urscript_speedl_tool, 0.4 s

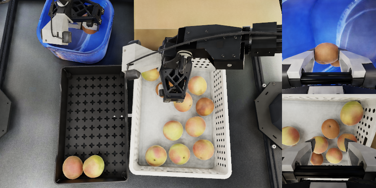R 83 584 207, -3 100 1, 1 -1 100, 60. L -144 633 397, 28 96 6, -94 26 22, 41. Camera 691, 2 96 28, 100 -2 0

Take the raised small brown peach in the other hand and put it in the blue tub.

speedl(in_tool([0.001, -0.001, 0.030, 0.01, 0.00, 0.00]), a=5) # right
rq_move(2) # right
speedl(in_tool([0.001, 0.000, 0.032, -0.01, 0.00, 0.01]), a=5) # left
rq_move(116) # left
